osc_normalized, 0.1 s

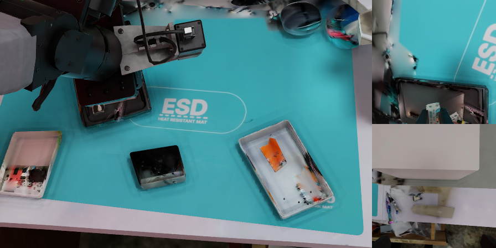R 276 -355 316, 46 2 -89, 0 -100 -2, 92. L 409 162 65, 46 -11 -88, -88 -19 -44, 13. Camera -2 -6 703, 45 12 -88, 6 -99 -11

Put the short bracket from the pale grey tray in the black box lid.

[0.000, 0.000, 0.000, 0.000, 0.000, 0.000, -1.00, 0.005, 0.017, -0.025, 0.000, 0.000, 0.000, 1.00]
